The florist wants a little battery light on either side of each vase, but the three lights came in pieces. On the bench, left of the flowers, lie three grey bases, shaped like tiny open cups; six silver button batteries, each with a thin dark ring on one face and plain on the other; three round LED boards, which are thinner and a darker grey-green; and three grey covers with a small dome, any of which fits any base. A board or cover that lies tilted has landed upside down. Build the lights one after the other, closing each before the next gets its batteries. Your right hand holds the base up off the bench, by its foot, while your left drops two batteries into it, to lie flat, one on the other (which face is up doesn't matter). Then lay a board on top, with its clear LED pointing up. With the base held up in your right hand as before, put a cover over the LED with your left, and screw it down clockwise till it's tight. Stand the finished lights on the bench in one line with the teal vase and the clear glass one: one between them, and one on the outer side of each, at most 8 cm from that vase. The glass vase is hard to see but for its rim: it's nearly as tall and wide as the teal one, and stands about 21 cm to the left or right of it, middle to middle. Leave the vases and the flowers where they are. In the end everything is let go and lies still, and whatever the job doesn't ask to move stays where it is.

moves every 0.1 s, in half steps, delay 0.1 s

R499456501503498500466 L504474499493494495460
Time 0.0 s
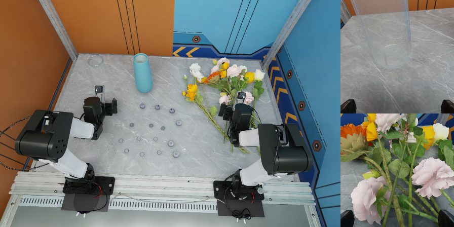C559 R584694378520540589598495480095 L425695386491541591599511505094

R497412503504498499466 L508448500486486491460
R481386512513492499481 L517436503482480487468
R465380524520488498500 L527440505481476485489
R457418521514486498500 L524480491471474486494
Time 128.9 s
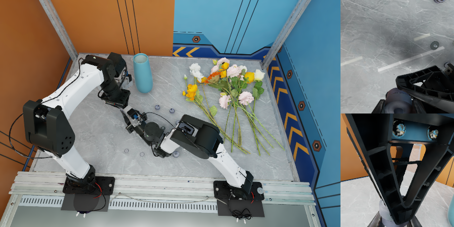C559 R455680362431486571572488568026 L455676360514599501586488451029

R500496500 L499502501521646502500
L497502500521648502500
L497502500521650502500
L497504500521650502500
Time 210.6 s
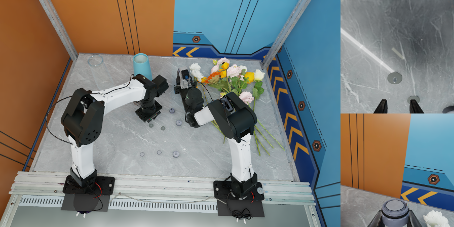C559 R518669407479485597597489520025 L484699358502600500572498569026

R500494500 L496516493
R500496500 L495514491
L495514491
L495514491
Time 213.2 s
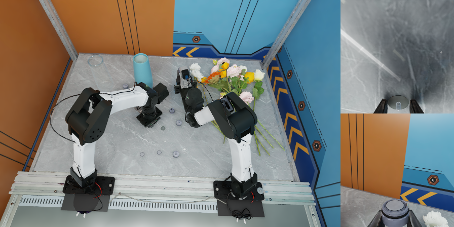C559 R518668407479485597597489519025 L483709357500600500572500569026

L501498501500500500474
L501498501500500500474
L501498501500500500490
hold
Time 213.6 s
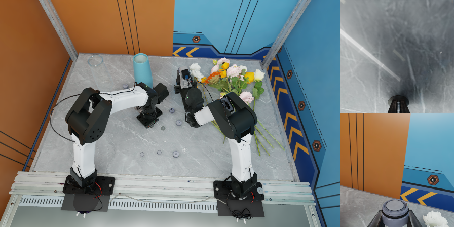C559 R518668407479485597597489519025 L483709357500600500572500569004

hold
hold
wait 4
L496468501
L493440501500500497497
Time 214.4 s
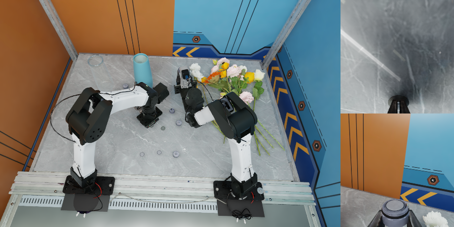C559 R518668407479485597597489519025 L483709357500600500572500569004

L490422501
L476408501502500493496
L462396500502500490497
L456398500500502489497
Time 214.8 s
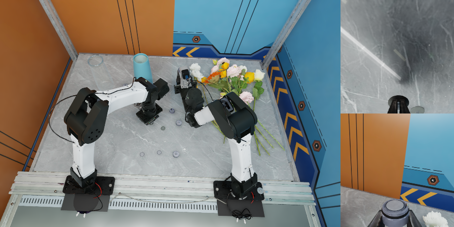C559 R518668407479485597597489519025 L481700358500600500571500570004

R472506490500494500490 L452404501499502487497
R444512481500486500490 L451414497499504487497
R420518473500482500490 L445418494498506486497
R434522479499484499490 L462436491499506487497
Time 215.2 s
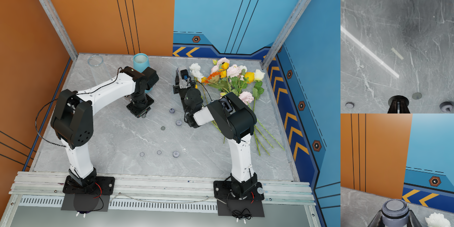C559 R513666406476483596597490523025 L473688360503600499570498571004

R433536478497484497490 L465434494502506487496
R432542476496484496490 L462432494502506487497
R418544470496482496490 L453422497502506485497
R432538473496484496490 L465432497503504486496
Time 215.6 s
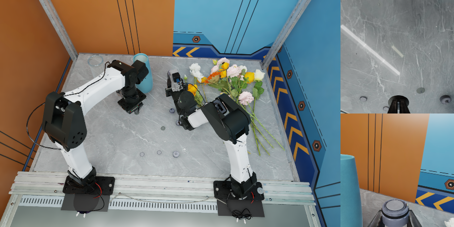C559 R503668402469482593595490530025 L466681360507600498570496571004

R433538469497484497490 L466434496502506487497
R435538468497484497490 L468438492502508487497
R422542463497482497490 L461434493502508487497
R438540468496484496490 L468444492503504489497
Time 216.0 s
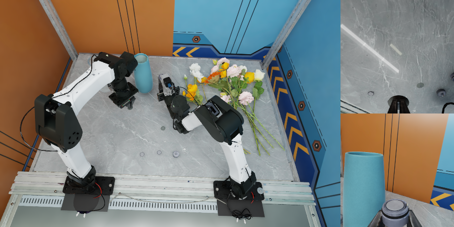C559 R492671397462482591592490537025 L460674362510600498570494571004

R436540464496484496490 L475454491505506490496
R438540462496484496490 L482466489503506492497
R424544456496482496490 L479470492503506492497
R438542462496484496490 L485472495506504492496
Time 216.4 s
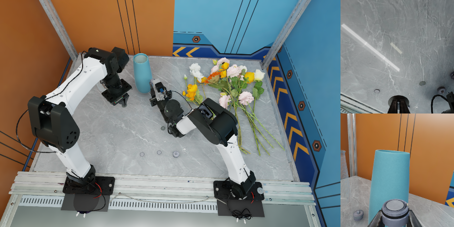C559 R483672391455482587589490544025 L456671362511599497571495570004

R439540455496484496490 L490474495506504492497
R442534453496484496490 L500474494507504493497
R433532442496480496490 L502476493507504493497
R445532453496484496490 L502476496507502493496
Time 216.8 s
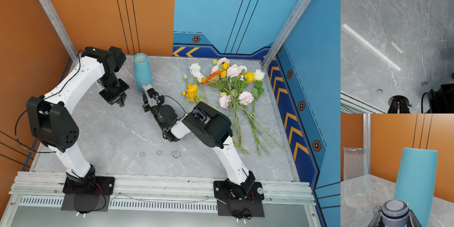C559 R472674383447482583585490552025 L455671362511599497571495570004

R447534448497484494490 L502476496507502493496
R447534446497484494490 L502478496507502493497
R444532440497482494490 L501486499503500494497
R451530447497484494490 L500496500
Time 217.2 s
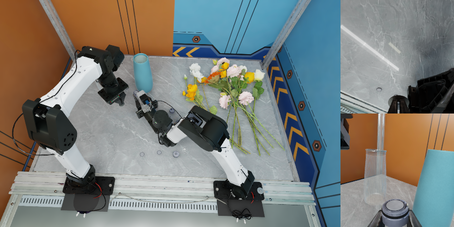C559 R465674376441482579581490558025 L455668361514599500572490569004

R459528453497486494490
R467530462497488494490 L501504501
R469528463497488494490 L501504501
R469528463497488494490 L501504501
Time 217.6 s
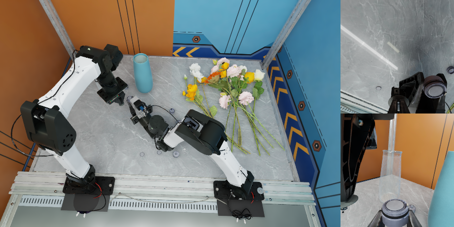C559 R460674369437482576578490562025 L455668361515599500571490569004

R473528468497490494490 L500504503
R478530474497492494490 L500504503
R481530477497492494490 L501504501
R481528477497492494490 L501504501
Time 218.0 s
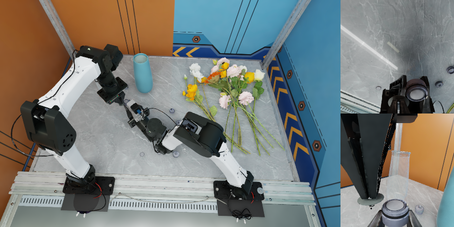C559 R458674366435482574576490565025 L455668361515599500571490569004

R481528477497492494490
R481528477497492494490
R484528482497494494490
R488528487497494494490
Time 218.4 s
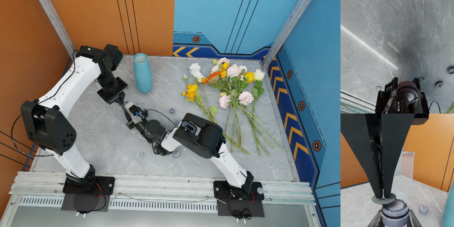C559 R456674363433482572574490566025 L455668361514599499571490569004

R490528493497496494490
R490530493497496494490
R490530493497496494490
R490530493497496494490
R493528493497496494490
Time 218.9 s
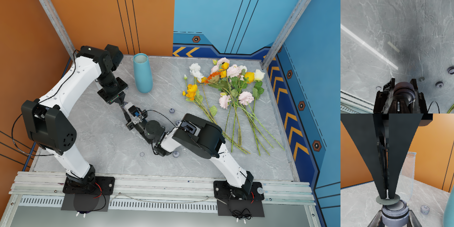C559 R455676363433483572574489567025 L455668361514599499571490569003

R495518494
R496506496
R499504499
hold
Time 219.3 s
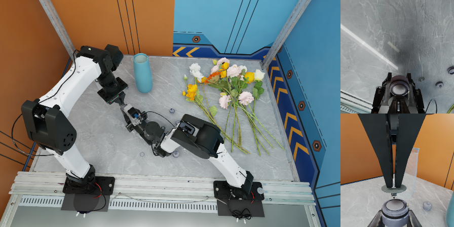C559 R455678362432484571573489568025 L455668361514599499571490569003

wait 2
L500506500
L503512500
L503516500
L503522497
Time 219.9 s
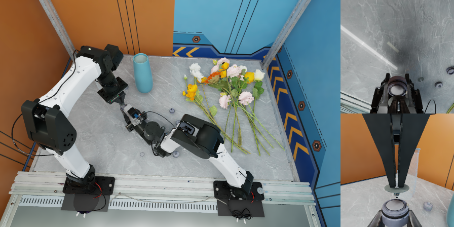C559 R455678362431484571573489568025 L455668362515599500571489569003

L502528493
L502522493
L502516493
L502508496
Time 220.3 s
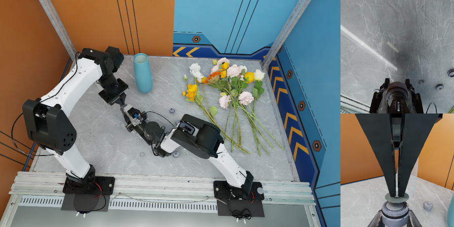C559 R455678362431484571573489568025 L455671362515599500571490570003

L502508493
L500508492
L500508492
L500506492
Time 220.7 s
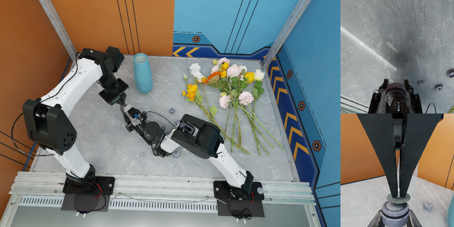C559 R455678362431484571573489568025 L455671362515599500571490570003

L500502494
hold
hold
hold
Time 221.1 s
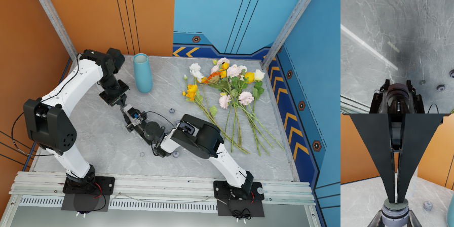C559 R455678362431484571573489568025 L455672361514599499571491570003

hold
hold
hold
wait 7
L500500500501500501540
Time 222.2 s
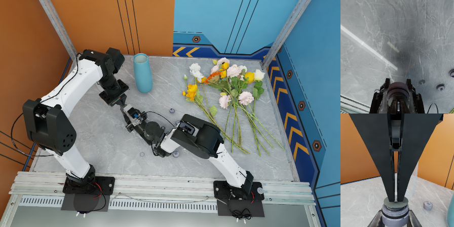C559 R455678362431484571573489568025 L455672361514599499571490570010

L500502500501500501540
L500500500500500500531
L499500501500500500506
hold
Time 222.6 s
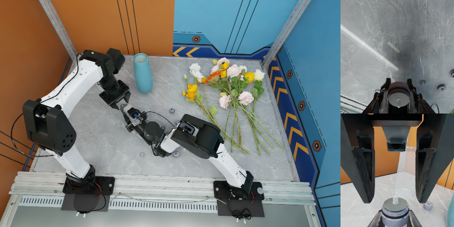C559 R455678362431484571573489568025 L455672361514599499571490570047

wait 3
L496478501
L494456503
L494458503
L496474498
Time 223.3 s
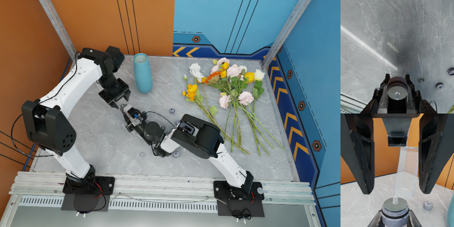C559 R455678362431484571573489568025 L456666362515599502571488569047

R517500525500506500490 L493498493494502503500
R535500549500512500490 L495504494494502503500
R550500568500516500490 L496504498
R543500558500514500490 L496502498
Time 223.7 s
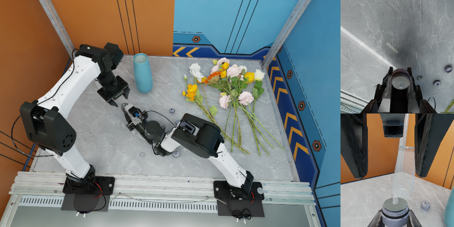C559 R459678369435484575576489564025 L455666361514599501571489569047

R543500555500514500490 L497502500
R543500553500514500490
R551500561500516500490 L500502503
R543500550500512500490 L500504503
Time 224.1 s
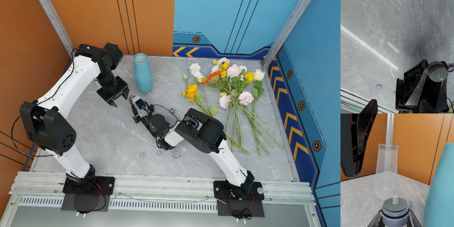C559 R466678378441484579581489558025 L455666361514599500572490569047

R550498551500514500490 L500504503
R553496549500514500490
R562492555500516500490
R548490543501512501490
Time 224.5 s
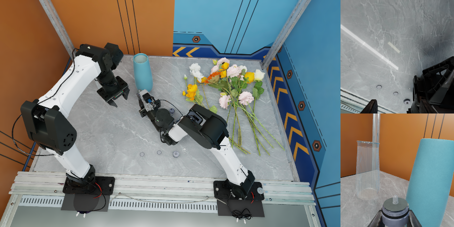C559 R474679385447485583585488552025 L455666361514599499572490569047

R554480540501514501490
R557472538501514501490
R571466544503516503490
R558456536504514504490
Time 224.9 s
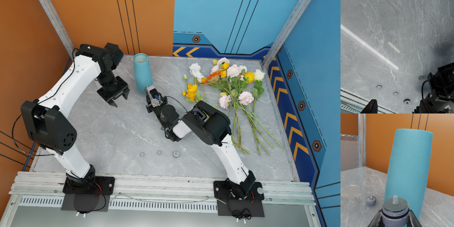C559 R482682391453488587588487546025 L455666361514599499572490569047

R564442536507514507490 L528500501500498500500
R564432534508514509490 L555500501501496501500
R575428537508516509490 L576500500500492503500
R560434529507514507490 L564502495499492501500
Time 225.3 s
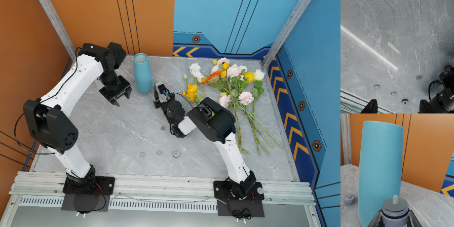C559 R493680397460489591591487538025 L461666361513599500572490568047

R563436526508514506490 L561504498499488501500
R566440527508514506490 L564504498498484504500
R578440531507518505490 L576506500500484506500
R561442525507514505490 L561506495498488504500
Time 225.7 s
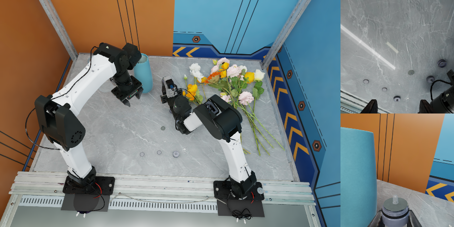C559 R505677403469488594595487530025 L474666361512599501570491571047

R564438522508514506490 L555512492497486506500
R569438518508514506490 L558518495497484506500
R583440522507518505490 L571522497498482507500
R566442518507514505490 L557520491497488506500
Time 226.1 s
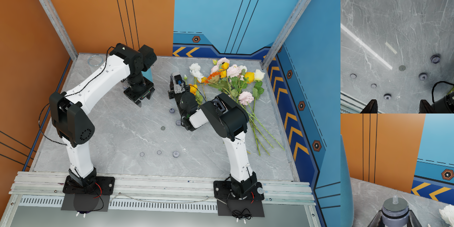C559 R513675406475488596596487524025 L482668362510599501567493574047

R567440517508514506490 L555524492497486506500
R567442514507516505490 L557526496500484506500
R582442514507518505490 L569532498500484506500
R593442520507520505490 L578542493498484507500
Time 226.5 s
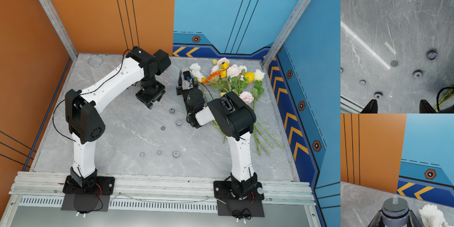C559 R524672409483488598598487516025 L491672361507600500564495577047

R598448524508522503490 L581544493498484507500
R591454522508520503490 L575542496500482506500
R588460519508520503490 L571544494500482506500
R589460516508520503490 L568548491498482507500
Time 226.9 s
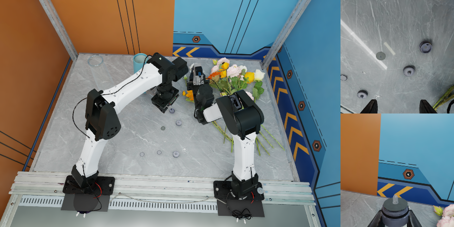C559 R539670414494488599599487505025 L505679361505600500560497580047

R587460515508520503490 L565548491500484508500
R590460512508520503490 L551558491498484510500
R590460509508520503490 L536564489497486508500
R586460507508518503490 L525564488497486508500
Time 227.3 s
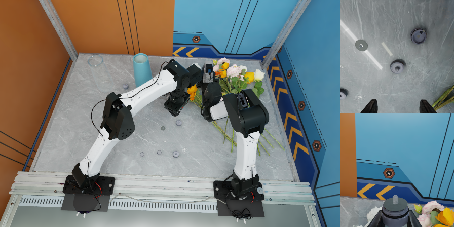C559 R553670417504488599599487494025 L515688361502600500555498583047

R562462502507514502490 L519546494500490506500
R551460499507512502490 L513542493498492504500
R543460499507510502490 L507536490
R544460497508510503490 L503534492
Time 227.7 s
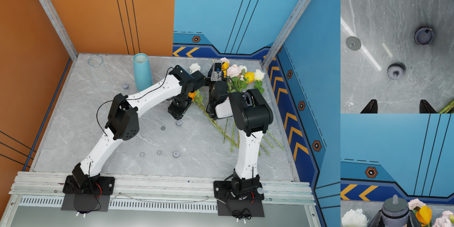C559 R562670418511488599598487488025 L517693362502600501552499585047

R544458497510510502490 L500536489
R537458496510508502490 L502528490
R528458495510506502490 L503524492
R526458495510506502490 L503520492
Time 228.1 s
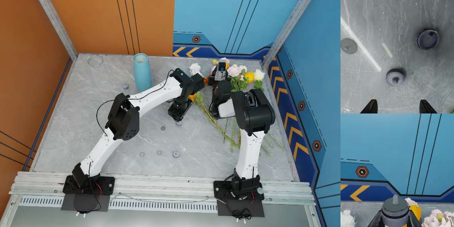C559 R567671419515488598598487484025 L517697362501600500552499586047

R526458495510506502490 L502520490
R526458495510506502490 L499522487
R526458495510506502490 L499520487
R517458495510504502490 L499514487
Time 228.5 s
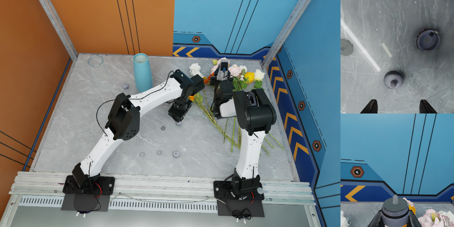C559 R570671419517488598597487482025 L517699362501600500552499586047

R512458495510504502490 L500510489
R509458495510502502490 L499510487
R509458495510502502490 L499508487
R507458493510502502490 L499510487
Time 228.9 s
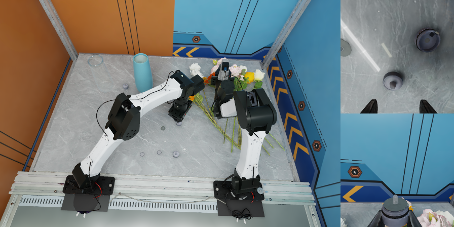C559 R571670419517488598597487481025 L517699362501600500552499586047

R506460495510502502490 L498506489
R504470496507502502490 L499504493
R503484497
R503496500 L500496500
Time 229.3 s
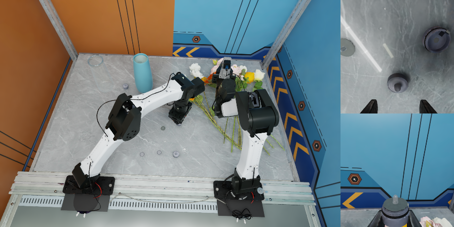C559 R571665418518485597597489480025 L517701360500600499551501586047

L500496500
hold
L500496500
L500496500
L500496500
L500496500
L500496500
L500496500
L500510500
L500520500
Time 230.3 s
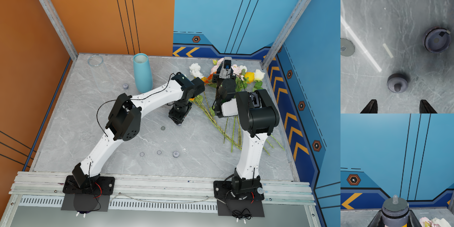C559 R571665418518485597597489480025 L517702360499600499551501586047

L501526501
L506512503
L508508506
L507508505
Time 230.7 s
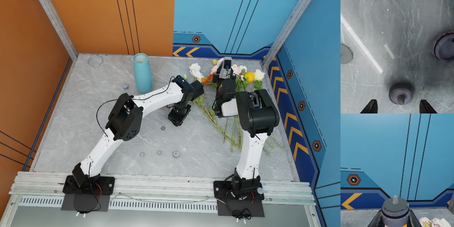C559 R571665418518485597597489480025 L516705360499600499551502586047

L506512503
L506514503
L506514503
L506512503
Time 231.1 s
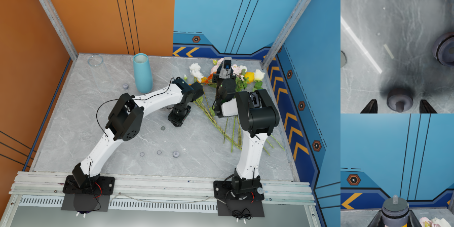C559 R571665418518485597597489480025 L516708360499600499551502586047

L506506503
L506500503
L503500503
hold
